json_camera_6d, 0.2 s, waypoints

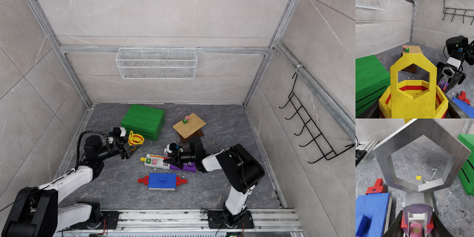R -60 207 867, -94 12 31, 12 -75 65, 31. L -202 108 796, 85 -31 43, 53 58 -62, 67. Camera 877, 1 -65 -76
{"right": {"position": [-0.060, 0.207, 0.867], "rotation": [-0.309, -0.648, -0.696, 0.121, -0.752, 0.647], "gripper": 0.031}, "left": {"position": [-0.202, 0.108, 0.796], "rotation": [0.058, -0.757, -0.650, 0.526, 0.577, -0.625], "gripper": 0.067}}

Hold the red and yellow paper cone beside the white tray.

{"right": {"position": [-0.059, 0.180, 0.836], "rotation": [-0.305, -0.646, -0.700, 0.127, -0.756, 0.643], "gripper": 0.029}, "left": {"position": [-0.202, 0.109, 0.796], "rotation": [0.070, -0.761, -0.645, 0.525, 0.578, -0.625], "gripper": 0.060}}
